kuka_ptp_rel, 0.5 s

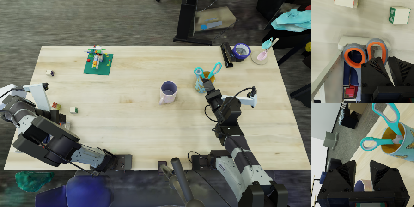R joints 2 54 19 20 -9 61, 357 -199 182, 95 19 -24, -12 -48 -87, 27. L joints 57 100 74 -62 7 51, 192 510 72, 12 -3 -99, 11 -99 5, 11. Camera -14 35 863, 36 0 -93, 0 -100 0

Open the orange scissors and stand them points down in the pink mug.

R: GRIP(27.2)
L: PTP_REL {A1 -10.72, A2 -15.00, A3 -4.49, A4 -3.19, A5 -4.57, A6 -23.45}
L: GRIP(0.0)
